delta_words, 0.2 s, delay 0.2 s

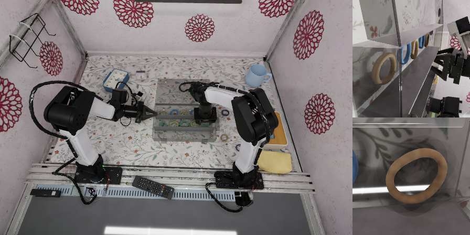R 141 808 443, 11 99 0, 99 -11 -2, 48. L -108 777 473, 94 33 8, 33 -95 2, 0. Camera 831, 0 86 50, 100 0 0

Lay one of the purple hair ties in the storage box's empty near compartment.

R right 17 up 58 near 19 tipnear 1 ccw 1 open 11 L left 3 down 9 near 1 tipnear 1 ccw 1 tipleft 2
